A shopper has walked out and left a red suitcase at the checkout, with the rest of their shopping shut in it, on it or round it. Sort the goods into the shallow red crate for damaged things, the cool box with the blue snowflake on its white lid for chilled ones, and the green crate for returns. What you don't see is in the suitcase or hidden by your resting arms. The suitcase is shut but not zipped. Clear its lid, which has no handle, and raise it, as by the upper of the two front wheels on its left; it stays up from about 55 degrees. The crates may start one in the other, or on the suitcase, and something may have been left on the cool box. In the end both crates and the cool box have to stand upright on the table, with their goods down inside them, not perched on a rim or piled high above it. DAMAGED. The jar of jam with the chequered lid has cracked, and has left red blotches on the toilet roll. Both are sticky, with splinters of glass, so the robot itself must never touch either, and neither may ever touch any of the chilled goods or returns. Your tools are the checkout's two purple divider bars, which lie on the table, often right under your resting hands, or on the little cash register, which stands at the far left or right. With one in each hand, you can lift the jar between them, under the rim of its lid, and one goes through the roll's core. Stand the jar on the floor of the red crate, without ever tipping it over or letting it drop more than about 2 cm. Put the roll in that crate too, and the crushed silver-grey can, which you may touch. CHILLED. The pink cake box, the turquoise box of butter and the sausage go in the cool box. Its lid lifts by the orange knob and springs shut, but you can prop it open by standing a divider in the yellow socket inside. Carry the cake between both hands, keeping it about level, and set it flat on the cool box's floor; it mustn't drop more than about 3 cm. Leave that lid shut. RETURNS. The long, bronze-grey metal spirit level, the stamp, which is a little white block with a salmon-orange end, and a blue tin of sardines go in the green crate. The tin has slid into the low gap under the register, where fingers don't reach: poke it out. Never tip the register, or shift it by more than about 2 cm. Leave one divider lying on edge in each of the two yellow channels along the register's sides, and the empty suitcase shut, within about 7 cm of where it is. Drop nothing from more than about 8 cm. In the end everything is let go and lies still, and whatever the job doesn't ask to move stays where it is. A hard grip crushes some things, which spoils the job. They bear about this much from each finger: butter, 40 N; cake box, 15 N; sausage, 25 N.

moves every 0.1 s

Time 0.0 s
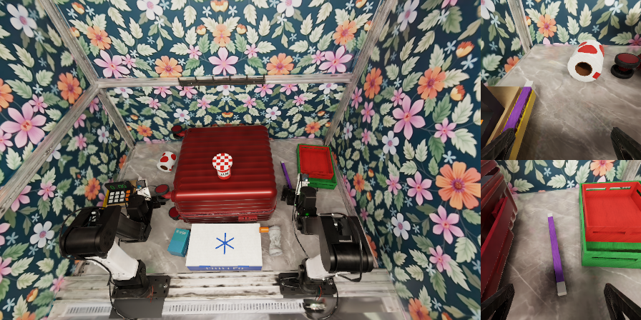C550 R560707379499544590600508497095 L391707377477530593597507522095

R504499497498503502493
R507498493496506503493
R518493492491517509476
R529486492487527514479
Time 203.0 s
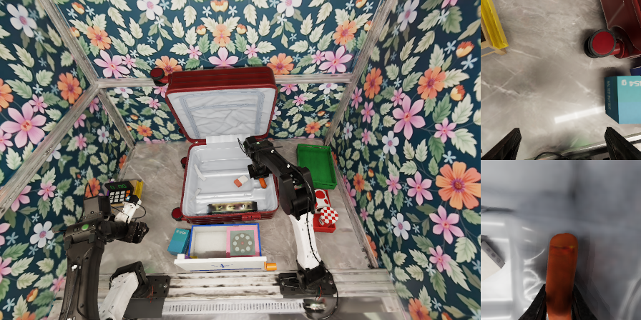C550 R521710395512598516598486517022 L401690325507590542598502479083

R501501498499500500495
R501501499499500500495
R501501499499500500508
hold
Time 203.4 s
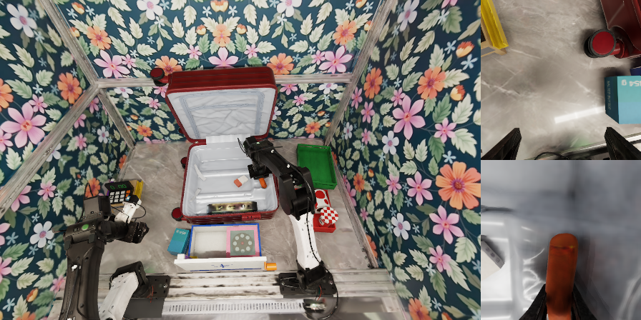C550 R521710395512598516598485517022 L401690325507590542598502479083

R500497498
R500494498
R500485499
R499476500
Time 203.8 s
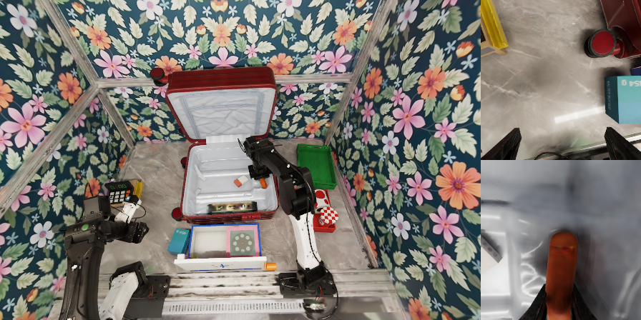C550 R522709394513598514597485517022 L401690325507590542598502479083

R498468503
R498465504
R494462498501497501500
R490459494501495500500
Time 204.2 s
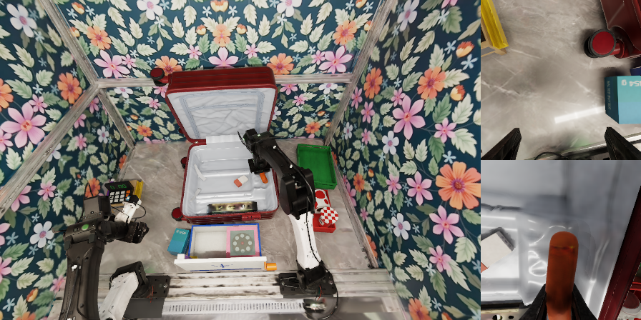C550 R522699395512598515597485517022 L401690325507590542598502479083

R471465478501484499500
R451473463501474499500
R440477448502466499500
R438470443505463501500
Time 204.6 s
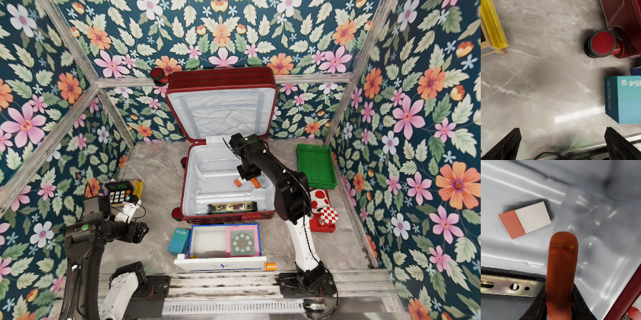C550 R508695382513598513589482541022 L401690325507590542598502479083

R445464444508463503500
R449465448510463505500
R455472445510462505500
R458477441509461504500
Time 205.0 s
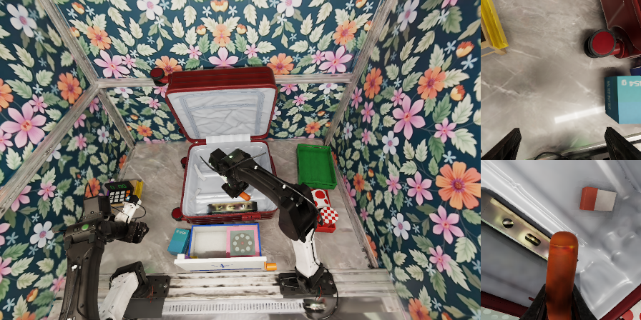C550 R495689363508598519571481568022 L401690325507590542598502479083

R463480438510460505500
R466480436510459506500
R470485440510460506500
R471488445509462507500
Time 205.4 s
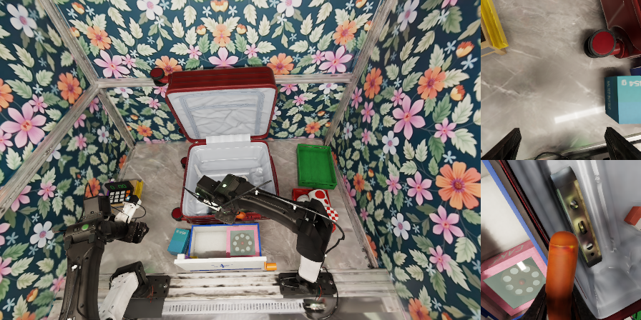C550 R486687336499597524531477592022 L401690325507590542598502479083

R461501459509466507500
R451511470508469507500
R441522486507475508500
R437531497506480507500
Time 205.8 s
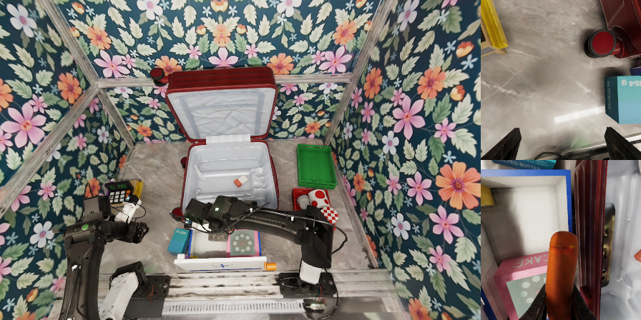C550 R477691325491596526504474596022 L401690325507590542598502479083

R452528503504487507500
R467518504504492507500
R478501503504495509500
R482493502503497509500
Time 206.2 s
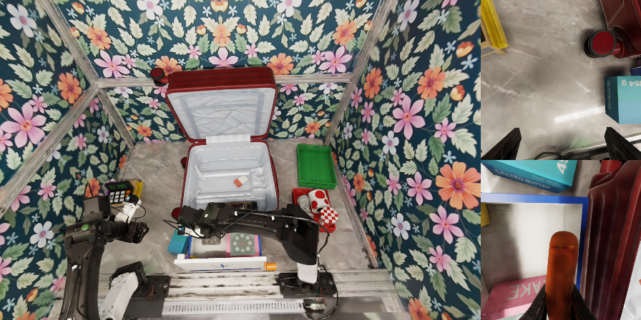C550 R469702326489596527496473596022 L401690325507590542598502479083

R485493501502497508500
R488493500502498507500
R489493499502498506500
R489493499502498506500
